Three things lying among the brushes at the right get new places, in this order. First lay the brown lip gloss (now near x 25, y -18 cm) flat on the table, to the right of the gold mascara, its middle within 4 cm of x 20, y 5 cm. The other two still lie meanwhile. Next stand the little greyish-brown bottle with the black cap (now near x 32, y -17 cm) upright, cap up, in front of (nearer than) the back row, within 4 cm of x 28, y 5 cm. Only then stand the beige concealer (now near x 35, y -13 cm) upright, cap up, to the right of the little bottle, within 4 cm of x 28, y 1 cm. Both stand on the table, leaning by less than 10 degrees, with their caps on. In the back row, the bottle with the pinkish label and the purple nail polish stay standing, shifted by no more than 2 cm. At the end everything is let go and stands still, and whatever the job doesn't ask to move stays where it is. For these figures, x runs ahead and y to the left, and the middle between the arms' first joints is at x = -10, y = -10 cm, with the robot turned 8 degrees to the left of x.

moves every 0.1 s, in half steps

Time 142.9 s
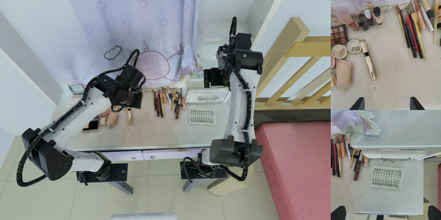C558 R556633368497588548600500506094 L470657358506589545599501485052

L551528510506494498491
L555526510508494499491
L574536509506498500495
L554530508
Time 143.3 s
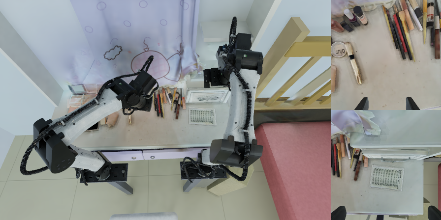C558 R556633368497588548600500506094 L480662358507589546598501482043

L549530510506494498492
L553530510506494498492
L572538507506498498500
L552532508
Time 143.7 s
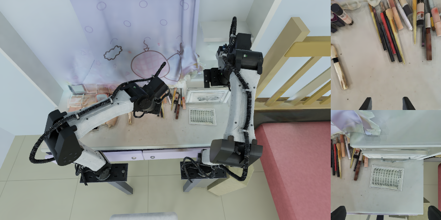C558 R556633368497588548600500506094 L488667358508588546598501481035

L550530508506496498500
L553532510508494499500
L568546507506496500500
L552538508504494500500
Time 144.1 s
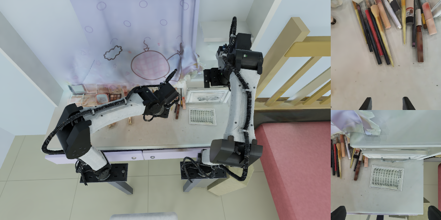C558 R556633368497588548600500506094 L498675358508589546598502479035

L549532510506492496493
L555528512508492495493
L571540511508494495500
L555530512506494496500
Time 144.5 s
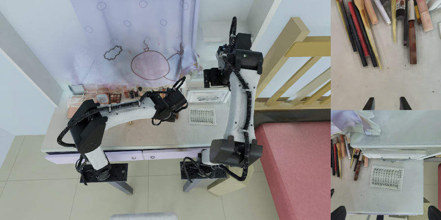C558 R556633368497588548600500506094 L506684357506589545598503479029

L557524520508494495500
L558514528511492493500
L564518529511494493500
L553518522508494495500
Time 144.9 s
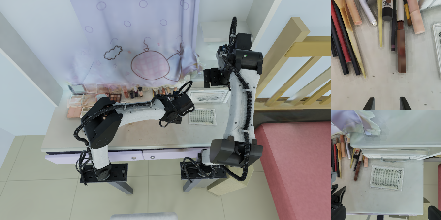C558 R556633368497588548600500506094 L513690359507589546598503480029

L538512527506494494500
L530502534506494494500
L527500538506494494500
L521502536506496496500
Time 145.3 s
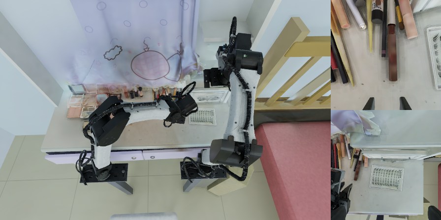C558 R556633368497588548600500506094 L517693361508588546598502480029

L516502533506496498500
L512502533504496498500
L514500533504498498500
L514502531
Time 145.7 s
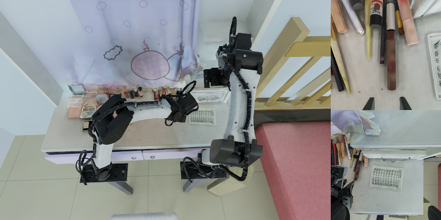C558 R556633368497588548600500506094 L518694364508588547598501482029

L514502529
L512500523
L511496519
L509492517
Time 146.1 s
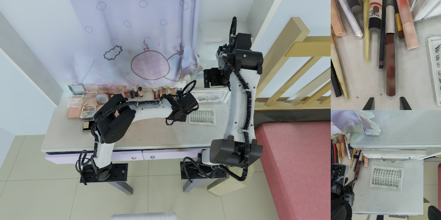C558 R556633368497588548600500506094 L519695365508588547598501482029

L509492517
L507494513
L501500508
hold
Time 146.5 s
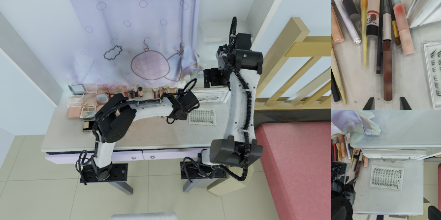C558 R556633368497588548600500506094 L520694367509587548598501482029

hold
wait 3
L500504500
L502510500
L502514500502498500500
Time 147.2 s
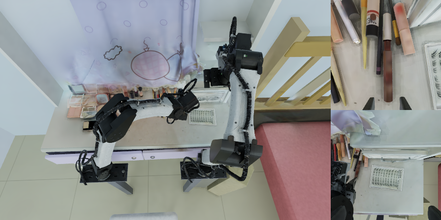C558 R556633368497588548600500506094 L520695367508587548598501481029

L502518500
L502520500
L500520500
L498522500
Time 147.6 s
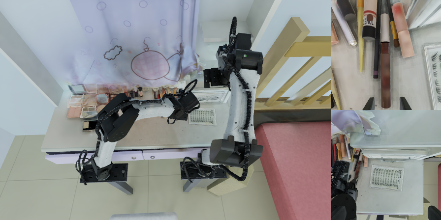C558 R556633368497588548600500506094 L521697368509587549598500482029

L496524500
L494524500
L492526499
L490528501
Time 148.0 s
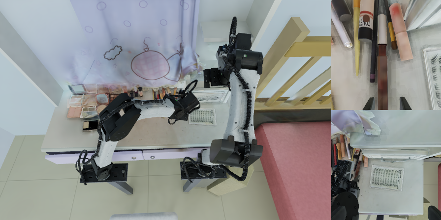C558 R556633368497588548600500506094 L522698369510587549598500482029

L488528499
L488530499
L488532499
L488532497
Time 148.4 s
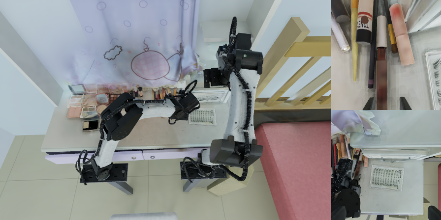C558 R556633368497588548600500506094 L522700370510586550598499482029

L486528495
L486524493
L485520491
L485520491498500506500
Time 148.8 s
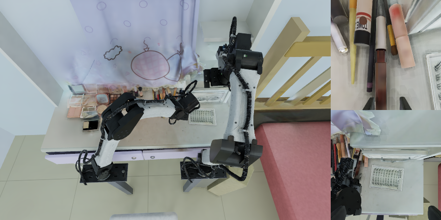C558 R556633368497588548600500506094 L523701371510586550598499482029

L483520489496500506500
L483520489496500506500
L485518491496500506500
L490512493
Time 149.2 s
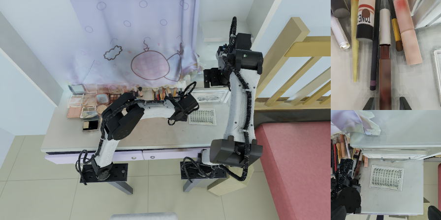C558 R556633368497588548600500506094 L521703370508587549598500482029

L494506496
L496504496
L496502498
hold
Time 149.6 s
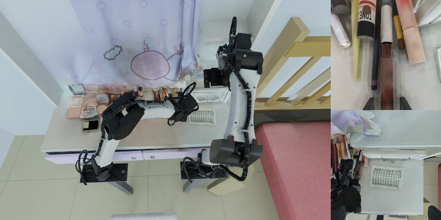C558 R556633368497588548600500506094 L521704369508587549598501482029

hold
L500500498500500500495
L500500498500500500495
L500500498500500500494
L500500498500500500494
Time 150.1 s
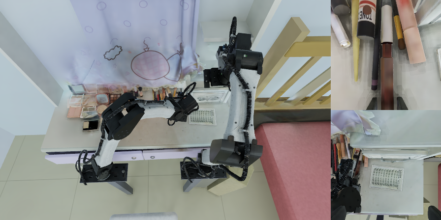C558 R556633368497588548600500506094 L521704369508587549598501482021

L500500498500500500494
L500500498500500500494
L500498498500500500494
L500498500500500500494
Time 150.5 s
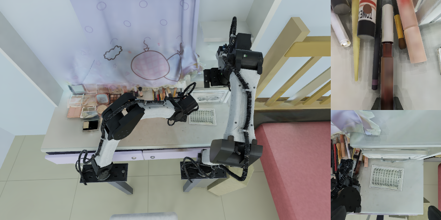C558 R556633368497588548600500506094 L520704369507587548598501482014

L502498500500500500495
L502498500500500500495
L502498500500500500495
L502498500500500500507
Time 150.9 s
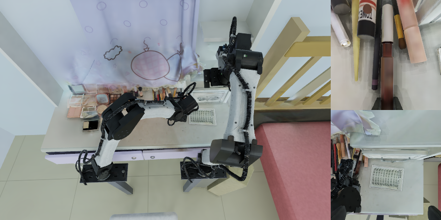C558 R556633368497588548600500506094 L520704369507587548598501482014

hold
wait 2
L502484498
L504470496
L503452488
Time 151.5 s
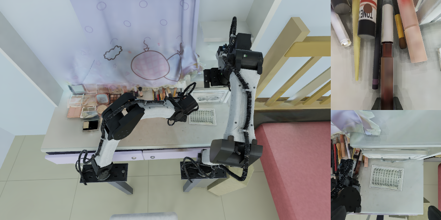C558 R556633368497588548600500506094 L520704369507588548598502482014

L503434484
L488418477502496496500
L476402472505494492500
L452408476507488490500
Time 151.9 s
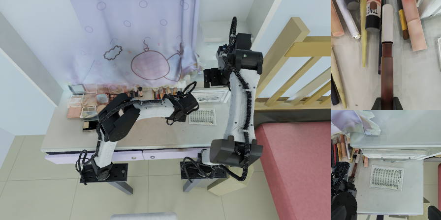C558 R556633368497588548600500506094 L518697366505588547598504482014

L425430480507486490500
L407462481504484496500
L403478487502482498500
L404480497504480496500
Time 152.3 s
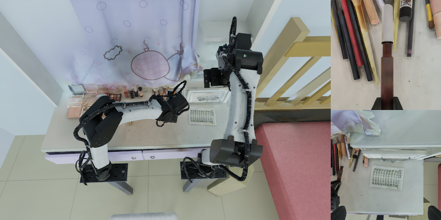C558 R556633368497588548600500506094 L504693362502589546599504487014

L406476499506480494500
L434474501509484491500
L438476503509486491500
L435484505509486489500
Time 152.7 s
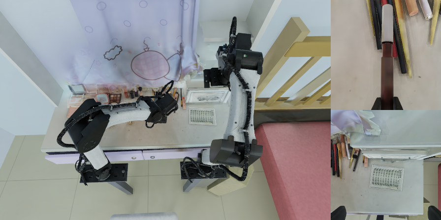C558 R556633368497588548600500506094 L493693360498589546600505493014

L421488504509484491500
L443486506511488489500
L449486506511492489500
L445492506511492489500
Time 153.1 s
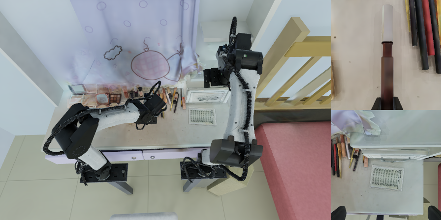C558 R556633368497588548600500506094 L478695359494589546600506502014

L433498505511492491500
L451494506509494491500
L469498508509498489500
L481502511509500489500
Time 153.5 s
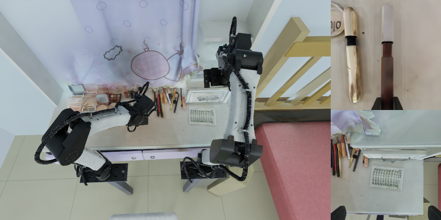C558 R556633368497588548600500506094 L468698358490588546599507508014

L481508507509500489500
L487504507509500489500
L499502510511502487500
L509500513511502487500
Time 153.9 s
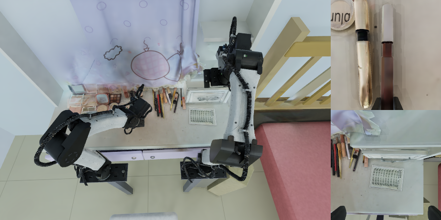C558 R556633368497588548600500506094 L463701357489589545599507510014

L515500513511504487500
L515502515509502487500
L513506513507502488500
L511510511507502488500
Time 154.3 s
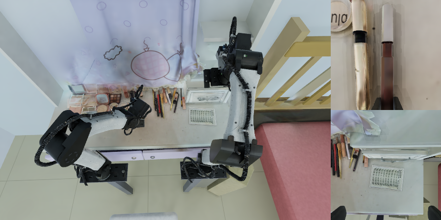C558 R556633368497588548600500506094 L464703358491588547599505510014

L511510509505502490500
L512506507505502492500
L511500509505502492500
L512498507505502492500
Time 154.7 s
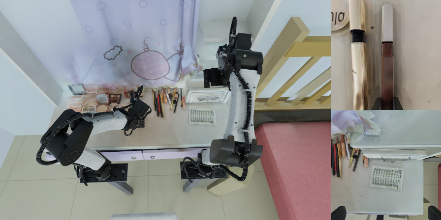C558 R556633368497588548600500506094 L464704358491587548599505509014

L510498507503502492500
L510498505503502492500
L508498505503502492500
L506498502
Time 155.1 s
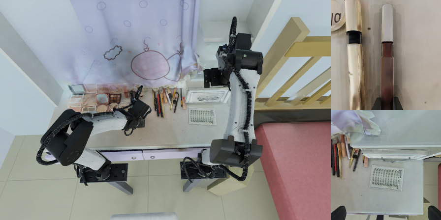C558 R556633368497588548600500506094 L464704359494587548600502509014

L504496502
L502496500
hold
hold
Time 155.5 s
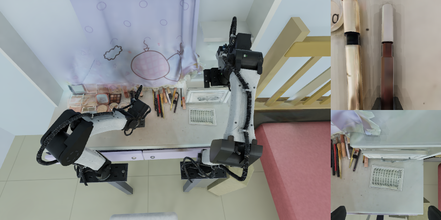C558 R556633368497588548600500506094 L465704359495587549600501509014

hold
hold
hold
hold
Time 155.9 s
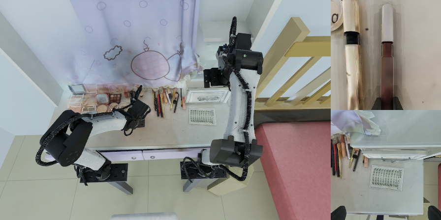C558 R556633368497588548600500506094 L465704359496587549600500508014

hold
hold
hold
L500500500500500502514
L500500500500500502513
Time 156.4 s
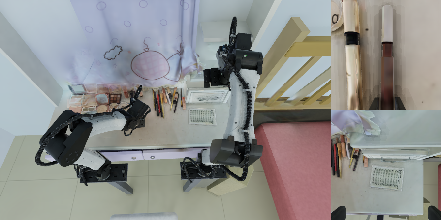C558 R556633368497588548600500506094 L465704359496587549600500508018

L498500500500500502508
hold
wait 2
L502474502
L506448502502502502500
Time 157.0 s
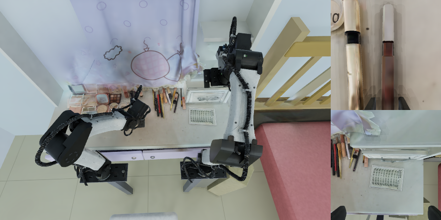C558 R556633368497588548600500506094 L465704359495587549600500508026

L533430514510506501500
L558422528516510501500
L576440532520512503500
L580458532520512503500
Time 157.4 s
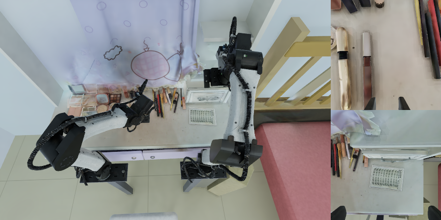C558 R556633368497588548600500506094 L472692362500583555600498502026

L578474532520510505500
L554484528516504503500
L563480539520506499500
L575476546526506496500
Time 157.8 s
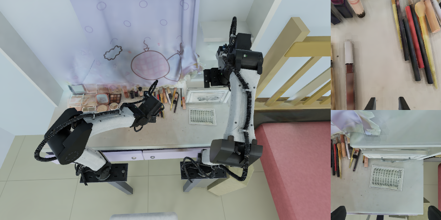C558 R556633368497588548600500506094 L482691364501580560600502495026

L596476551529510494500
L579478542525508494500
L579478546527510494500
L585482548529510494500
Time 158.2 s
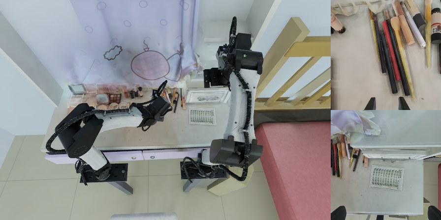C558 R556633368497588548600500506094 L492690368505574567599502490026

L602488552531514492500
L583486542525510492500
L581488546527510490500
L580488552527510490500
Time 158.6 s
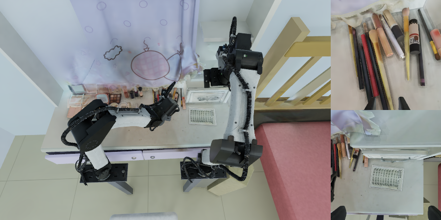C558 R556633368497588548600500506094 L502692372510568572599503483026

L588494553527510490500
L575492544523508492500
L561490543519506491500
L549490546515504491500
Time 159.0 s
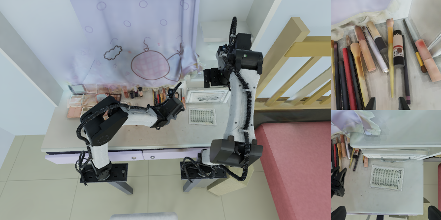C558 R556633368497588548600500506094 L510693377515563576598503479026

L543496545513502493500
L535500541511502493500
L529502536509500493500
L527500536509500493500
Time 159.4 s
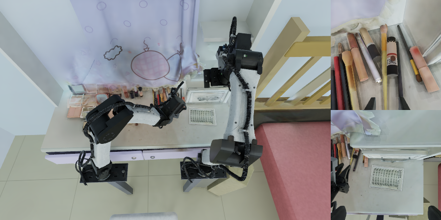C558 R556633368497588548600500506094 L513694380516562577597503477026

L527500536509500493500
L528500534507500492500
L528502532507502492500
L526500528507502492500
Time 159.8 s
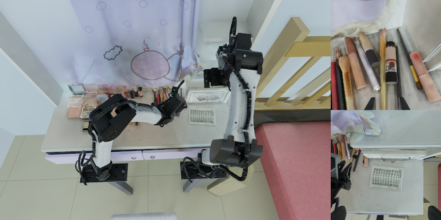C558 R556633368497588548600500506094 L514695383516560578597504478026

L522500524505502492500
L523498520505502492500
L523498518505500492500
L523498518505500492500
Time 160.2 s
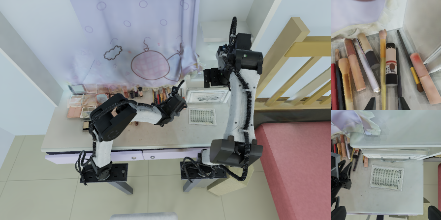C558 R556633368497588548600500506094 L515695383516560579597504477026

L523498518505500492500
L517498513502500494500
L510498507
L506498504
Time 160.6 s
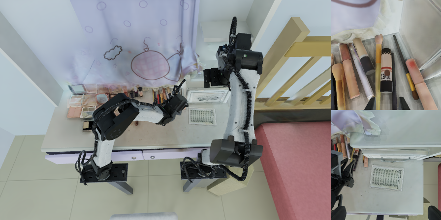C558 R556633368497588548600500506094 L517695385517558579597502477026

hold
hold
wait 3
L500504504
L499508510
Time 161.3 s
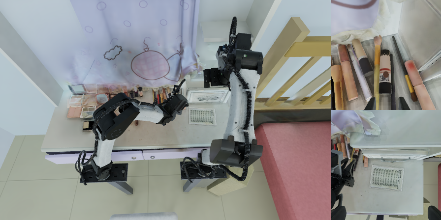C558 R556633368497588548600500506094 L517695386518558579597501477026

L497508512
L499510512
L501510510
L505508508
